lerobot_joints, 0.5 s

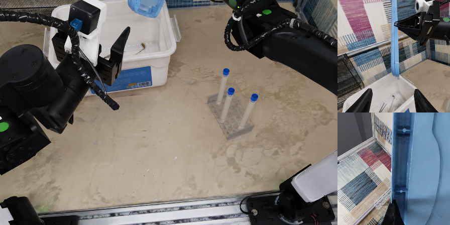R joints 26 86 71 37 -23 55, 397 -44 456, 61 72 34, 68 -25 -69, 0. L joints -54 55 47 13 -26 18, 266 66 371, 88 -48 5, -45 -86 -26, 60. Camera -119 -1 714, 51 -5 -86, -9 -100 0
{"right_j1.pos": 25.6, "right_j2.pos": 85.9, "right_j3.pos": 71.4, "right_j4.pos": 36.8, "right_j5.pos": -23.0, "right_j6.pos": 55.5, "right_grip.pos": 0, "left_j1.pos": -54.1, "left_j2.pos": 55.4, "left_j3.pos": 47.0, "left_j4.pos": 13.4, "left_j5.pos": -26.4, "left_j6.pos": 17.7, "left_grip.pos": 63}

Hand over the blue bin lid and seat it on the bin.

{"right_j1.pos": 25.5, "right_j2.pos": 85.0, "right_j3.pos": 72.5, "right_j4.pos": 37.6, "right_j5.pos": -23.1, "right_j6.pos": 55.2, "right_grip.pos": 0, "left_j1.pos": -54.1, "left_j2.pos": 55.4, "left_j3.pos": 47.0, "left_j4.pos": 13.4, "left_j5.pos": -26.4, "left_j6.pos": 17.7, "left_grip.pos": 64}
